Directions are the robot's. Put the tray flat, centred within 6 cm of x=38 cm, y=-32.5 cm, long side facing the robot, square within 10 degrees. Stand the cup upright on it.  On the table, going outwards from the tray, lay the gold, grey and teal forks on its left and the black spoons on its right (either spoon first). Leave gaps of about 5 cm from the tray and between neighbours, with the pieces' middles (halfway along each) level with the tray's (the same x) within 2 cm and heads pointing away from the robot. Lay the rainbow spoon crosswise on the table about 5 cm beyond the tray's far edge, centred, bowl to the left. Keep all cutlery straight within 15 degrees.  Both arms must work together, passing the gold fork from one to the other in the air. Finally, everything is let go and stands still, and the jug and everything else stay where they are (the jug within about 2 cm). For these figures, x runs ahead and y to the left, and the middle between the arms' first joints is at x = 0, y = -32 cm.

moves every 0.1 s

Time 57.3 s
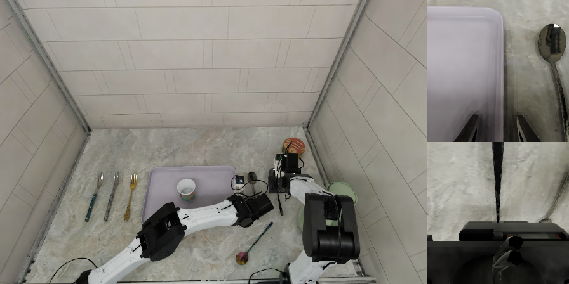C550 R567714373498587549400500497004 L526720359496572569600502505042

R499526505 L505495500501501497500
R499522502 L509492502503501494500
R499517500500500500521 L509475502503501494500
R499517498499500500521 L510458502502501493500
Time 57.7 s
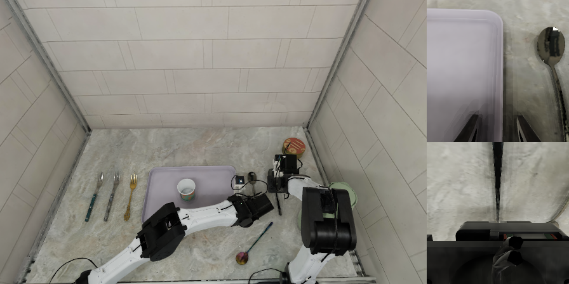C550 R567717376498586551400500497016 L526719359496571570600501505042

R498518494497500500516 L510441497501503494500
R498519491496500500500 L512424494502505494500
R498513496499500500500 L511427485502509495500
R500508502502500500500 L509434476501513497500
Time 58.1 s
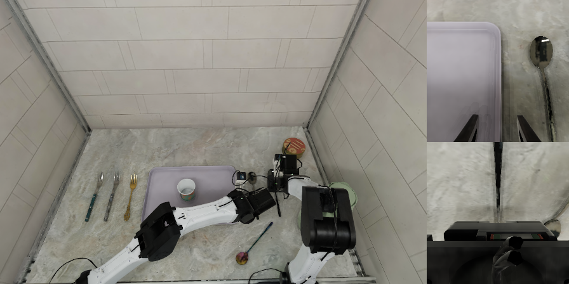C550 R567717377498585553400500497024 L526711358497573569600503502042

R500486502502500500500 L511447461501521498500
R499466500501500500500 L516460445501528499500
R498454498 L528469422501541497495
R498448498 L541468409501551493495
